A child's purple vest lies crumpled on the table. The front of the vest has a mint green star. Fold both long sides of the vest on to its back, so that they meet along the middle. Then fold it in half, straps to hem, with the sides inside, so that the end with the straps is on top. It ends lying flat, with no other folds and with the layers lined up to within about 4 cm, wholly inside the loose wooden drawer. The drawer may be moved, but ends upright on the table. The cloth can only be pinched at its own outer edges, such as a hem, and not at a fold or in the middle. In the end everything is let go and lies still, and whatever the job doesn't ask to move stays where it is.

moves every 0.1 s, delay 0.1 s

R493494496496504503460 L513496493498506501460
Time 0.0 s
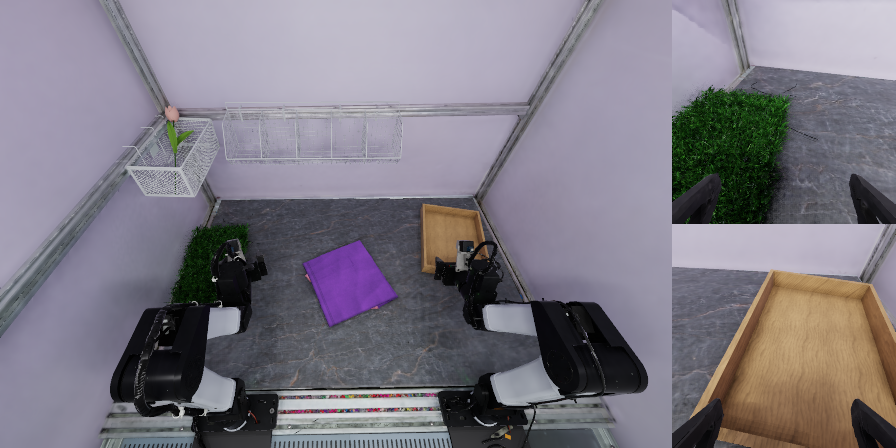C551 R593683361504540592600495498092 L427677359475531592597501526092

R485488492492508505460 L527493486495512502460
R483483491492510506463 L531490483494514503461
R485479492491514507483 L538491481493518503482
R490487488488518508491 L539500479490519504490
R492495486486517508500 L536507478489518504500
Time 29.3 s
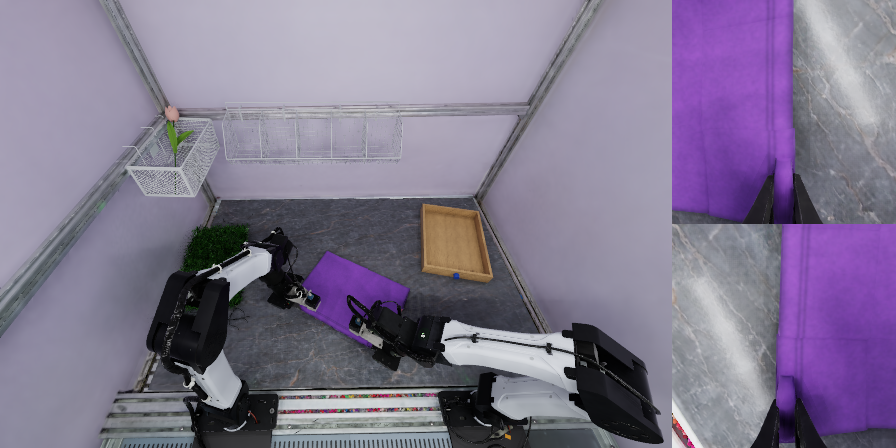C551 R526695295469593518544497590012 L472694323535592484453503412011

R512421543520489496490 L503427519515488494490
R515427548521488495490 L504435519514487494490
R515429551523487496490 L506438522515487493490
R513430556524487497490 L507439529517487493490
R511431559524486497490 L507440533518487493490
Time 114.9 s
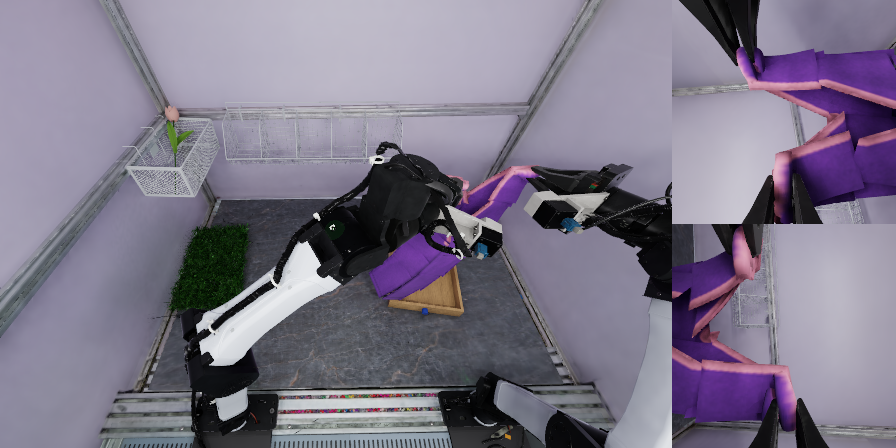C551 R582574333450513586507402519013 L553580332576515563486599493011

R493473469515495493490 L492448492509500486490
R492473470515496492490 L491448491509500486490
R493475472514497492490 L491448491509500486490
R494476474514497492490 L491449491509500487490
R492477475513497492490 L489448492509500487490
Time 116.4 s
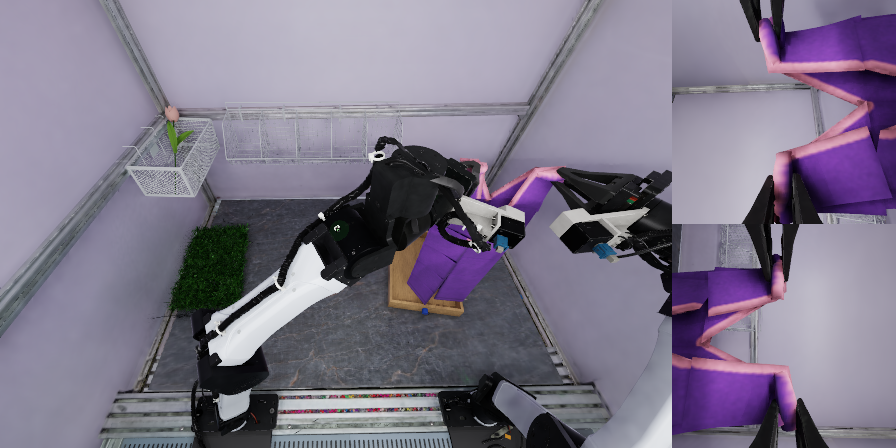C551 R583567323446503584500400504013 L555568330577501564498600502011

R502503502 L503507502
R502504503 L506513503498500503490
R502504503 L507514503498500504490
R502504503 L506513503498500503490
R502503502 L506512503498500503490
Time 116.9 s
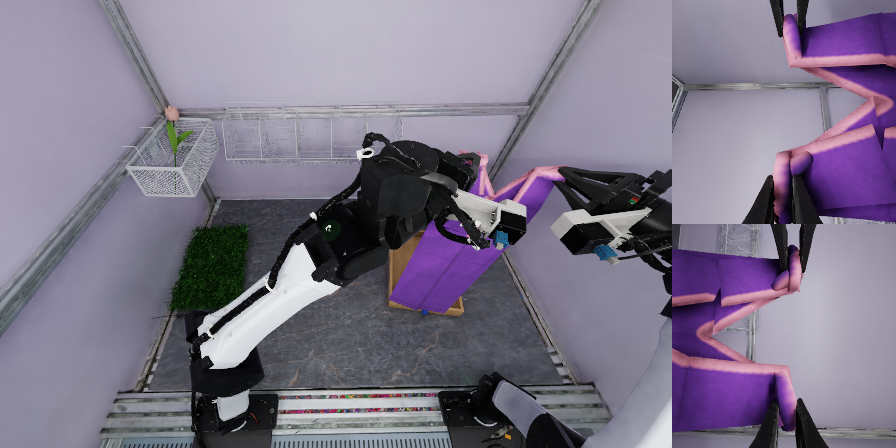C551 R583566323446503584499400503013 L554565329577497564501600503011

R502503502 L506512503498500503490
R502502502 L505509502
L504507502
L502504501
hold
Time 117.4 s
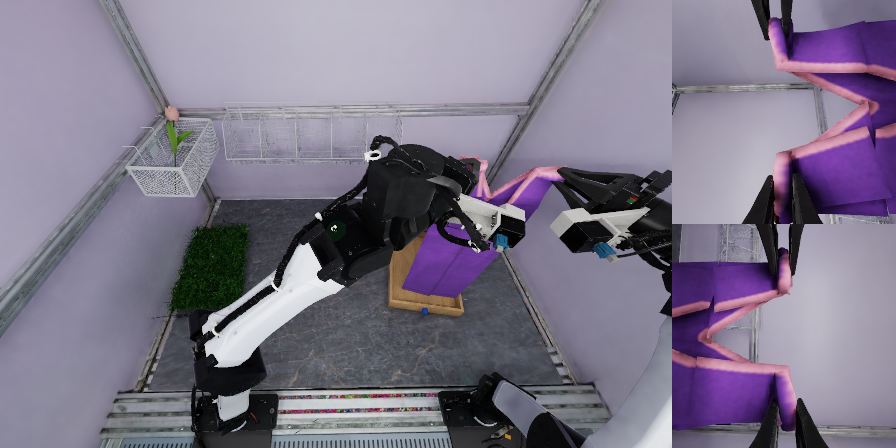C551 R583567323446504584501400505013 L555568330577500564498600502011

L498496499
L498496499
L498495499
L498496499
L498496499
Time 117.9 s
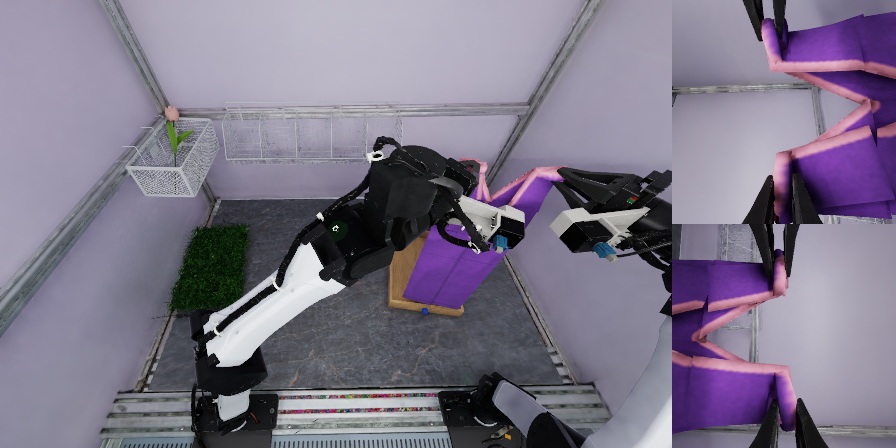C551 R583567323447504584501400505013 L555569330577501564497600501011

L498497500
L498497500
L498497500
L498497500
L498497500
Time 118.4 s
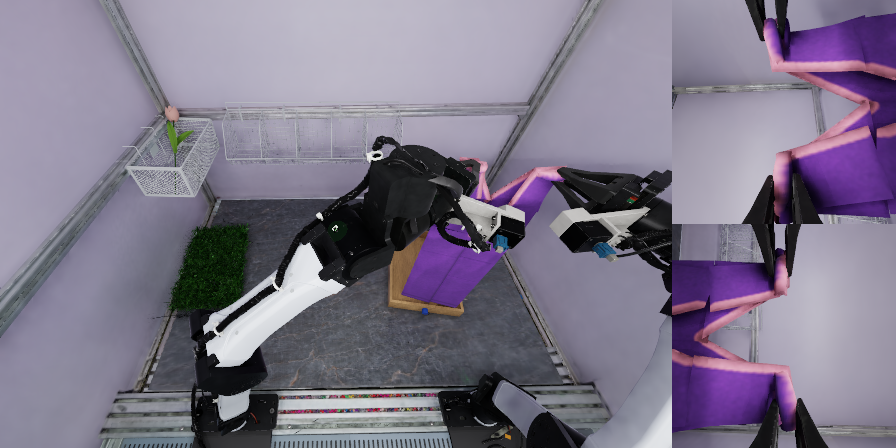C551 R583567323447504584501400505013 L555569330577501564497600501011

L499497500
L499497500
L499497500
L499498500
hold
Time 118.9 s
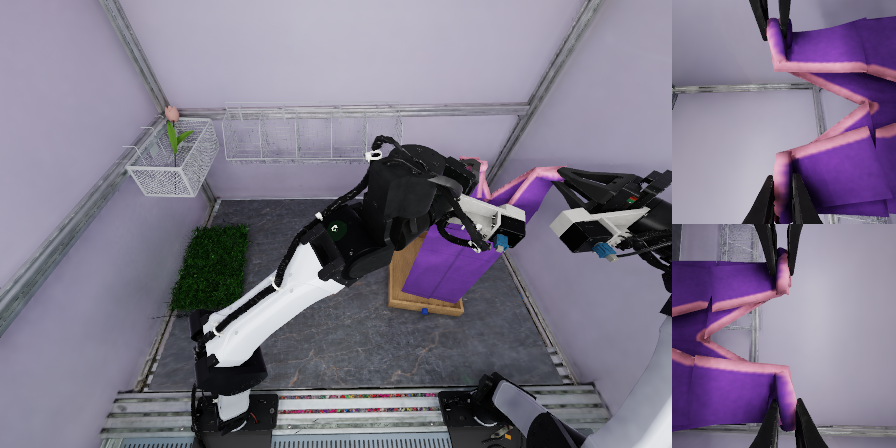C551 R583567323447504584501400505013 L555568330577501564498600501011

hold
hold
hold
hold
hold
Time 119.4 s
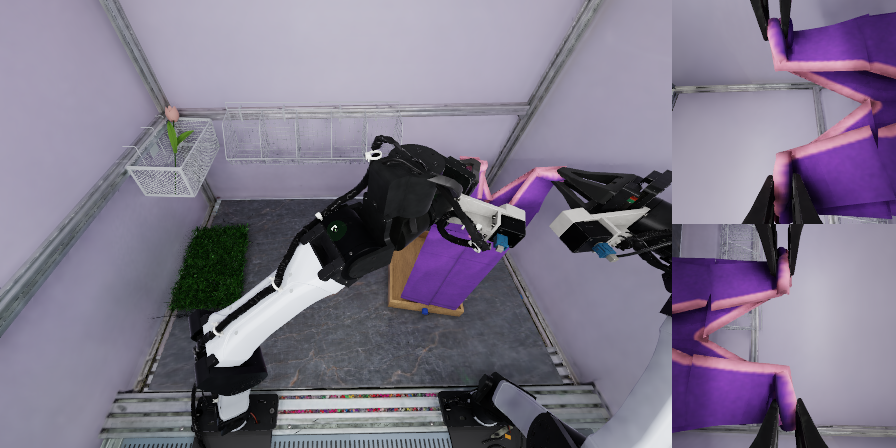C551 R583567323447504584501400505013 L555568330577501564498600501011

hold
hold
hold
hold
hold
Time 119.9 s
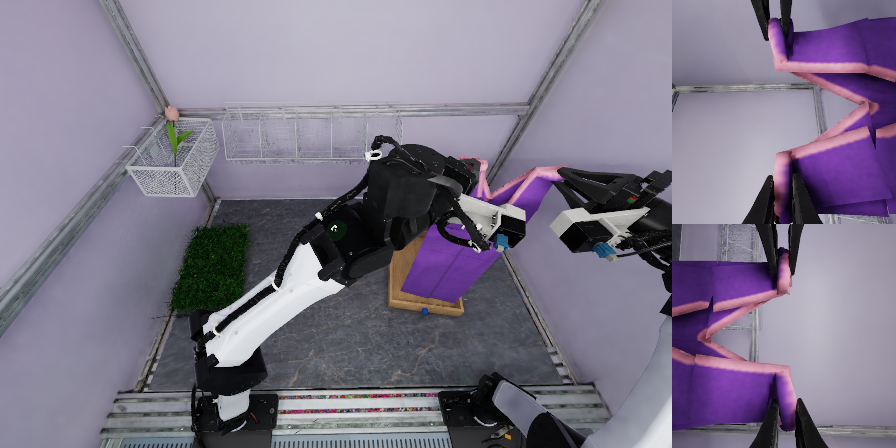C551 R583567323447504584501400505013 L555568330577501564498600501011

hold
hold
hold
hold
hold
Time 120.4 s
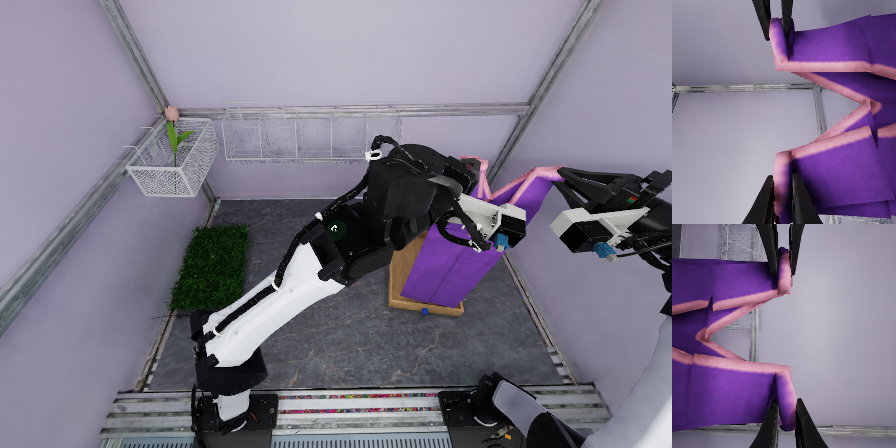C551 R583567323447504584501400505013 L555568330577500564498600502011

hold
hold
hold
hold
hold
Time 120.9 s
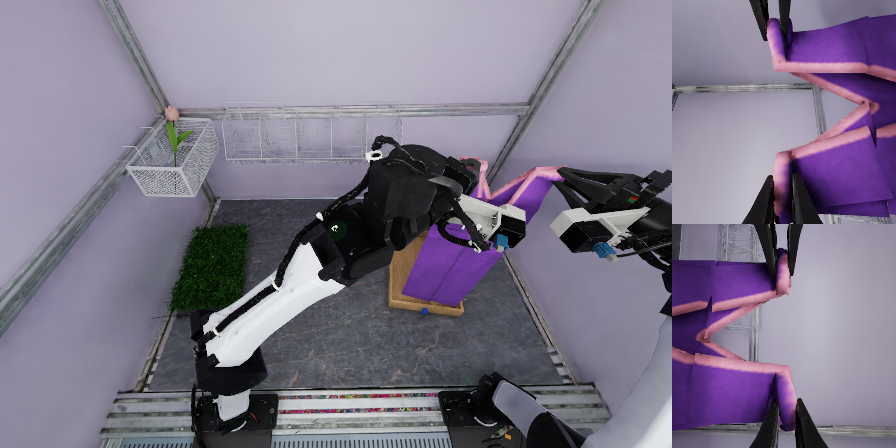C551 R583567323447504584501400505012 L555569330577501564498600501011

hold
hold
hold
hold
hold
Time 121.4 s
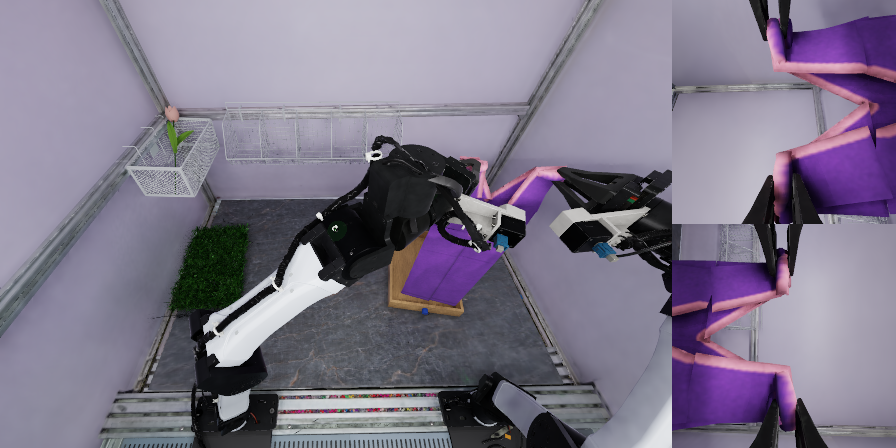C551 R583567323447504584500400505012 L555569330577501564498600501011

hold
hold
hold
hold
hold
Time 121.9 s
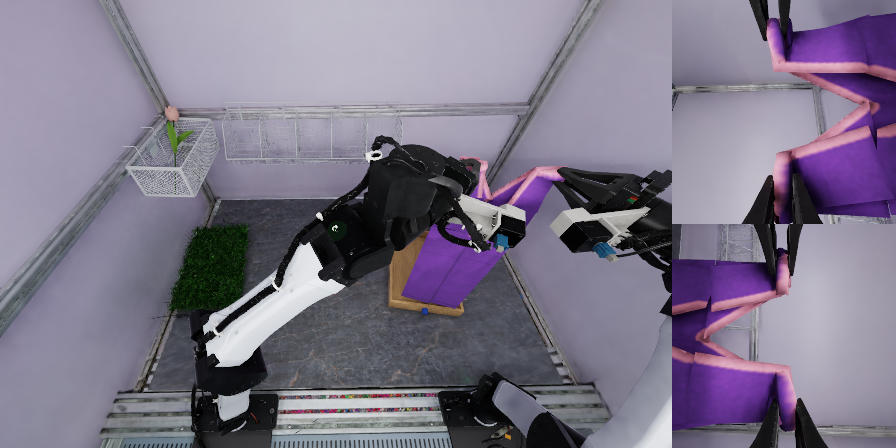C551 R583567323447504584500400505012 L555568330577501564498600501011

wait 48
R499502508500496500490 L499502505500497500490
R499503516500493500490 L498503510500493500490
R500514519499492500490 L499513511500492500490
R501524517497493501490 L501523511500493500490
R501532515497495500490 L503532514499495500490
R499534515497496500490 L502527516500497498490
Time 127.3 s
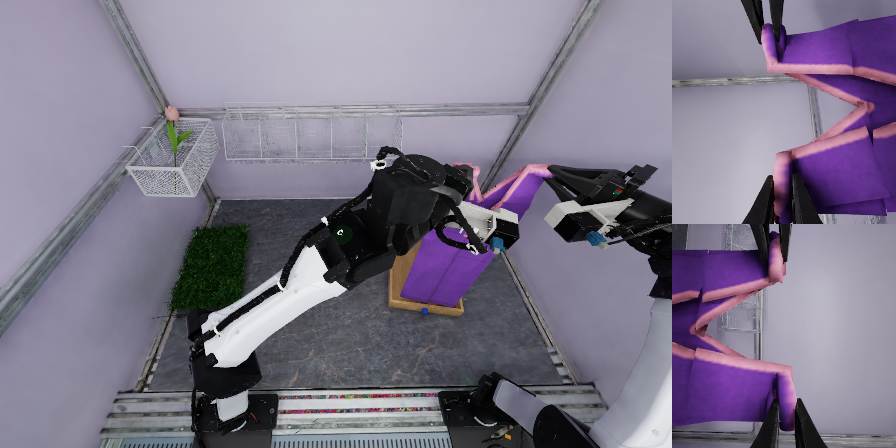C551 R585572330443506582502400509012 L555575332573504568495600500011

R498532517499497498490 L501519522501498495490
R499531522499499498490 L500516527502500494490
R501525521 L499509525502500494490
R504526525500502498490 L502511524502502494490
R506527529499502498490 L506513524501504495490
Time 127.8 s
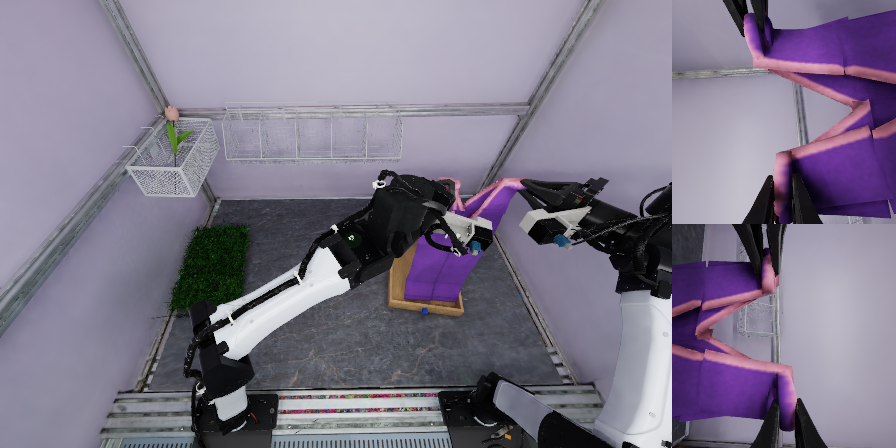C551 R585584337440509579503401514012 L556589341570506571493600498011

R506527530 L509517524500504496490
R506530532497502500490 L510524529500504497490
R506532533497502500490 L515534531499504499490
R505529531498502500490 L517539531498504500490
R506530532497502500490 L517542532498504501490
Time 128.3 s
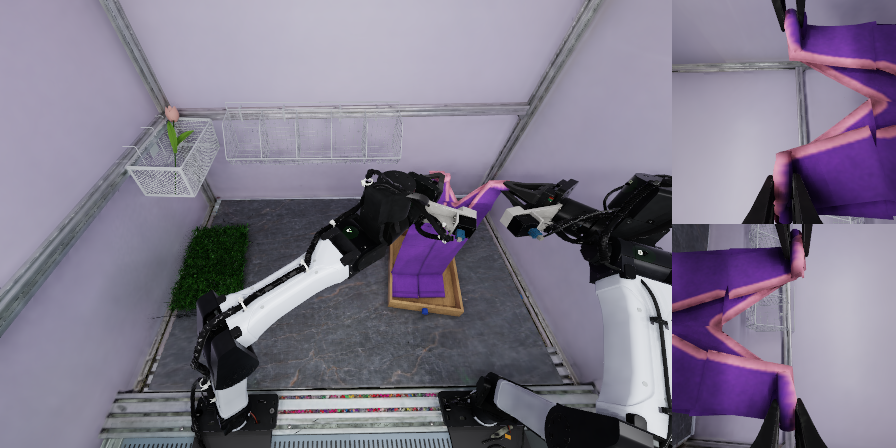C551 R587595348441513580502401517012 L555593352571502570498600500011

R506532533497502500490 L515541532498504500490
R505531531497502500490 L514537530498504499490
R504533531497502501490 L513538532498503499490
R504533532497502501490 L514540533498503500490
R504531530497501501490 L513539531498504500490
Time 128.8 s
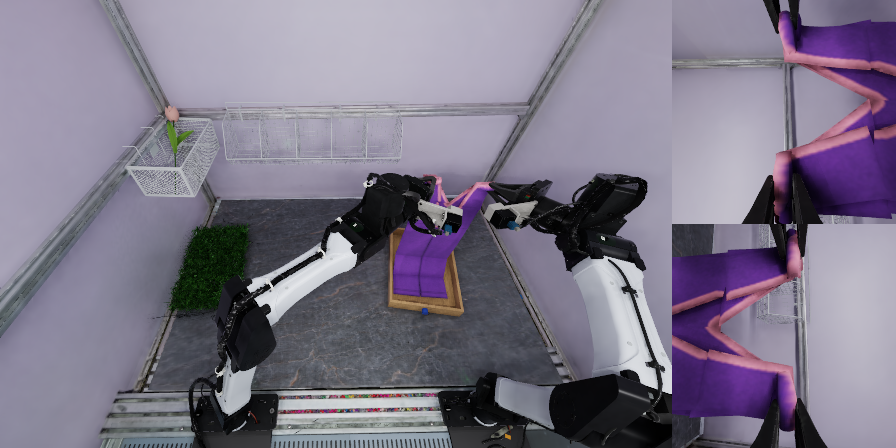C551 R589607360443516580502402521012 L557606364572503569497600498011

R504533532497501501490 L513538532498503500490
R504534532496501501490 L512533532499503498490
R503532529497500501490 L512526529500503498490
R503533528497501501490 L511528529500503498490
R503534528497501501490 L511532530500503498490
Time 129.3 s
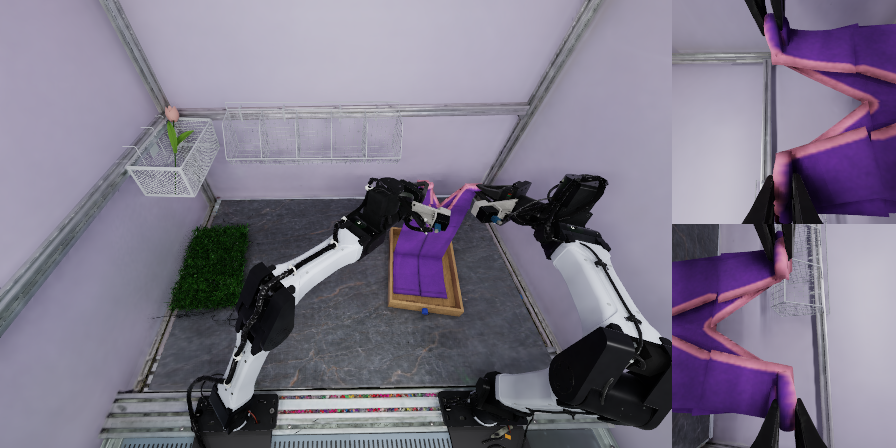C551 R591618372444519580503403525012 L560620376573506568496600496011

R501533527497501501490 L510532529500503498490
R501535526496500501490 L510535528499503499490
R501534524496500501490 L509534525499503499490
R501529520497500501490 L509530522
R500523517498500501490 L508526518
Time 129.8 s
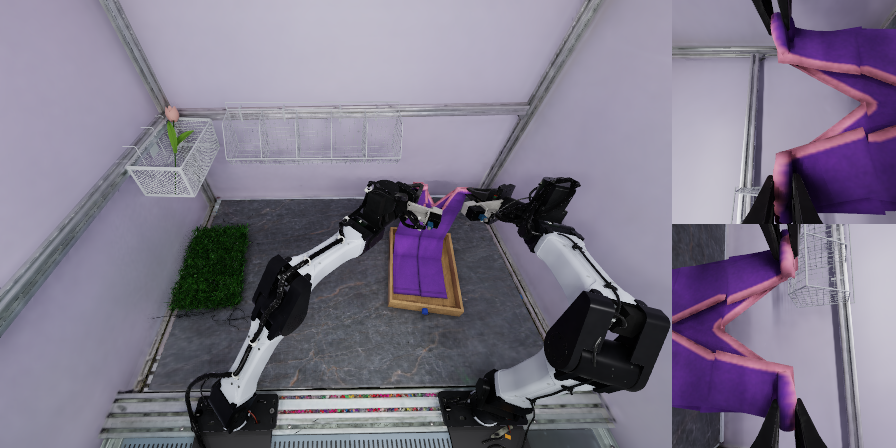C551 R593631382444523580504405530012 L561631386574506567496600495011

R498514511 L507519513
R498511510 L506517510
R497511509499499501490 L505516510499501499490
R498513509 L505517511
R498513509 L505520511
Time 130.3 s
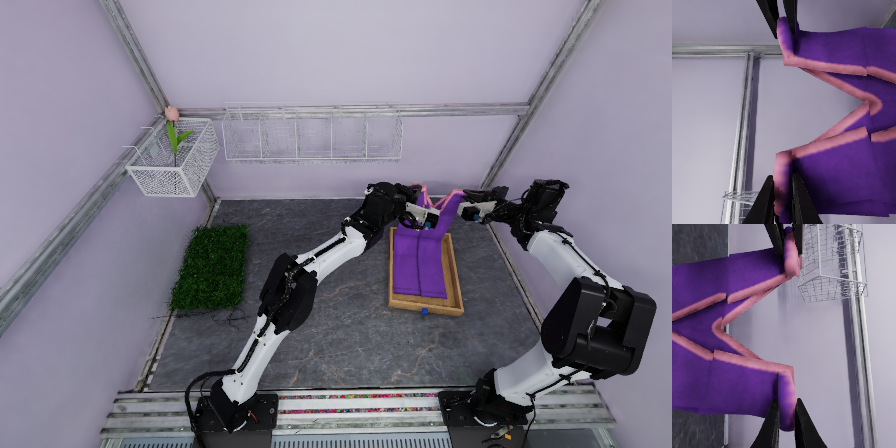C551 R594636386445524580504405531012 L563635389574505567497600496011

R498510508498499501490 L504522511
R497508508 L504522511
R497507508 L504520510
R497507507 L504518509
R497505505 L504515507
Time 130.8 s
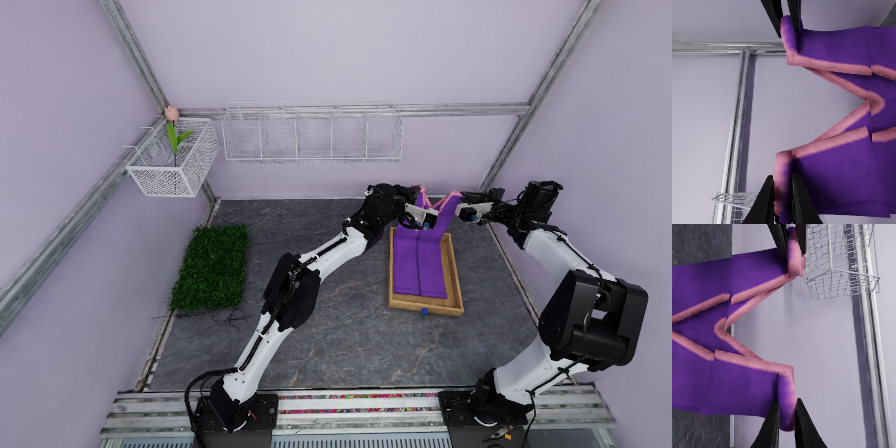C551 R594640388444525579504406533012 L563638392574505567497600495011

R497502504 L504513506
R496501503 L504512505
R496501503 L504513505
R496501503 L503514505
R497501503 L503515505
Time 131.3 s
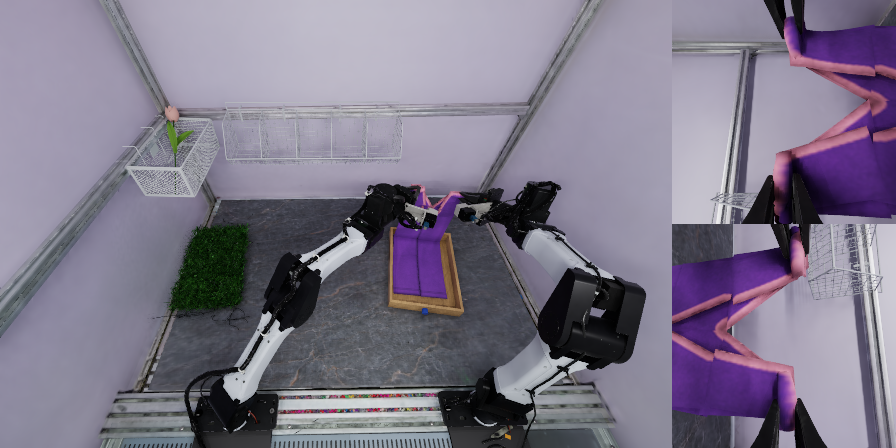C551 R594640389444525579504406533012 L563638392574504567498600496011

R499501502 L503514504
L502509503
L501502501
L500497499
L500497499
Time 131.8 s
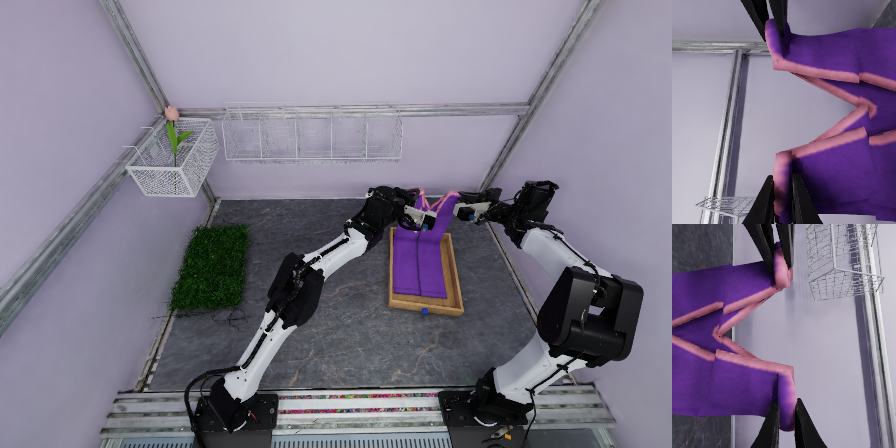C551 R593641389444525579504406533012 L564643394575506566497600494011

L499498499
hold
L499498499
hold
L500498499
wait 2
R496498486494500500490 L495495486492500501490
R492494472489500501490 L492492471485500502490
R491493469489500501490 L491490470485500502490
